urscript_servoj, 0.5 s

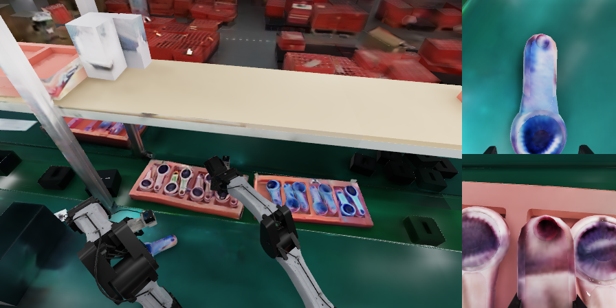R joints 41 151 141 -50 22 36, 504 130 64, 58 3 -81, 0 -100 -3, 32. L joints 54 95 68 -76 25 113, 198 379 106, 22 -41 -89, -84 -54 4, 57. Camera -96 68 871, 70 4 -71, 9 -99 3
servoj([0.7216, 2.6327, 2.4565, -0.8805, 0.3757, 0.6248]) # right
rq_move(169) # right
servoj([0.9349, 1.6585, 1.1886, -1.3265, 0.4374, 1.9708]) # left
rq_move(101) # left

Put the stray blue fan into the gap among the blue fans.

servoj([0.7209, 2.6381, 2.4390, -0.8628, 0.3734, 0.6253]) # right
rq_move(255) # right
servoj([0.9139, 1.6579, 1.1426, -1.2726, 0.4406, 1.9559]) # left
rq_move(103) # left
